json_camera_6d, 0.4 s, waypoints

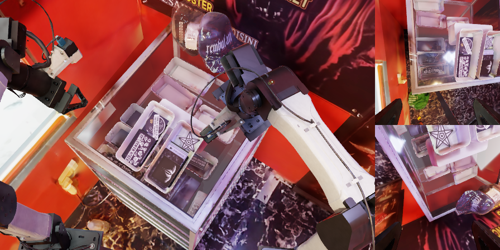R 117 -31 800, -8 11 99, -62 -79 3, 91. L -280 -73 804, 41 17 90, 77 46 -44, 91. Camera 938, 0 -41 -91
{"right": {"position": [0.117, -0.031, 0.800], "rotation": [-0.784, 0.607, -0.131, -0.616, -0.787, 0.033], "gripper": 0.091}, "left": {"position": [-0.280, -0.073, 0.804], "rotation": [0.489, -0.870, -0.060, 0.770, 0.463, -0.438], "gripper": 0.091}}

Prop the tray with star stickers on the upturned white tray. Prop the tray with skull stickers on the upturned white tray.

{"right": {"position": [0.115, -0.031, 0.798], "rotation": [-0.777, 0.615, -0.132, -0.623, -0.781, 0.029], "gripper": 0.092}, "left": {"position": [-0.279, -0.076, 0.803], "rotation": [0.484, -0.872, -0.073, 0.770, 0.464, -0.438], "gripper": 0.092}}
